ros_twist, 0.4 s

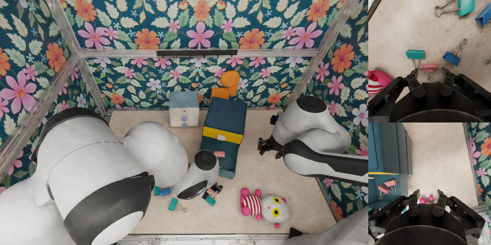R 339 -285 213, 12 -4 -99, -32 -95 0, 51. L 283 -35 49, 15 -13 -98, 64 77 0, 67. Camera -51 77 889, 65 -1 -76, -3 -100 -1

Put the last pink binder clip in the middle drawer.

right_twist: {linear: {x: 0.000, y: 0.000, z: 0.000}, angular: {x: 0.00, y: 0.00, z: 0.00}}
right_gripper: {position: 0.051}
left_twist: {linear: {x: 0.001, y: 0.001, z: -0.044}, angular: {x: 0.01, y: -0.01, z: -0.01}}
left_gripper: {position: 0.027}
